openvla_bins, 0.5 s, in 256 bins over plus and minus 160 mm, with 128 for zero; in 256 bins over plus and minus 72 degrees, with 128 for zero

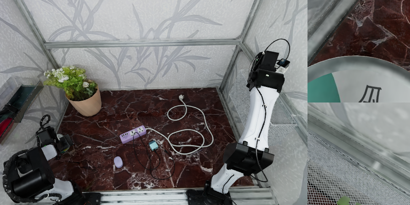R 480 -53 691, 69 11 72, 54 59 -61, 23. L -531 238 929, -35 11 93, 81 -46 36, 91. Camera 896, -1 -65 -76

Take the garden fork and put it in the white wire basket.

129 129 129 127 128 128 0 128 128 128 128 128 128 255
